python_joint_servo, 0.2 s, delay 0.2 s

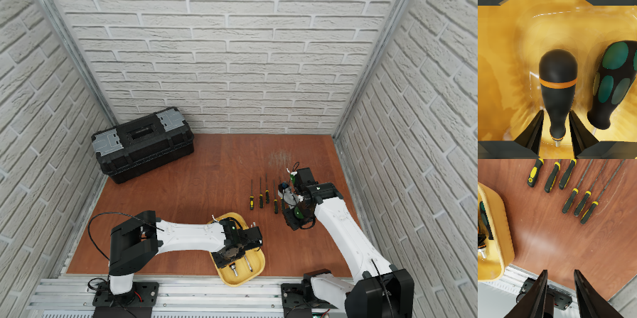R joints 13 68 57 -69 -3 -15, 210 -250 135, 14 8 -99, 47 -88 0, 38. L joints -73 113 75 -54 -6 -101, 118 -24 22, 7 5 -100, 47 -88 -1, 37. Camera -112 -55 888, 62 -1 -79, 1 -100 1
right.servo_j([0.232, 1.186, 0.986, -1.196, -0.045, -0.262])
right.gripper.move(0.038)
left.servo_j([-1.275, 1.968, 1.311, -0.935, -0.096, -1.763])
left.gripper.move(0.037)

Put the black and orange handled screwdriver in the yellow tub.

left.servo_j([-1.281, 1.921, 1.410, -1.081, -0.091, -1.769])
left.gripper.move(0.038)
